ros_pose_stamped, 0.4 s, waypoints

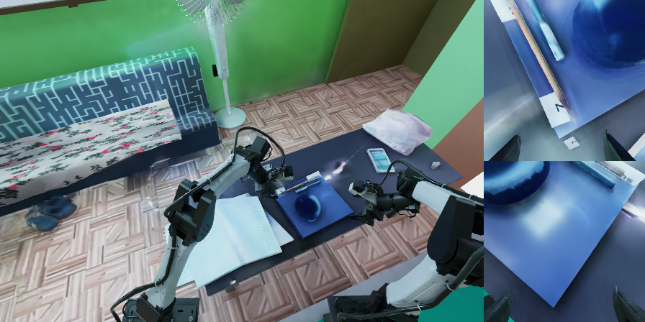R 331 -344 49, 31 56 -77, 89 -45 3, 89. L 409 -58 57, -3 -57 -82, -100 6 0, 71. Camera -40 50 802, 62 2 -79, -1 -100 -3
right_pose: {position: {x: 0.3310, y: -0.3442, z: 0.0486}, orientation: {x: -0.799, y: -0.497, z: -0.295, w: 0.164}}
right_gripper: {position: 0.0892}
left_pose: {position: {x: 0.4086, y: -0.0583, z: 0.0566}, orientation: {x: 0.656, y: -0.694, z: 0.204, w: 0.215}}
left_gripper: {position: 0.0714}

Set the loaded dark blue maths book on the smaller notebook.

right_pose: {position: {x: 0.3222, y: -0.3333, z: 0.0414}, orientation: {x: -0.803, y: -0.491, z: -0.283, w: 0.183}}
right_gripper: {position: 0.0894}
left_pose: {position: {x: 0.4014, y: -0.0555, z: 0.0426}, orientation: {x: 0.656, y: -0.696, z: 0.192, w: 0.220}}
left_gripper: {position: 0.0717}
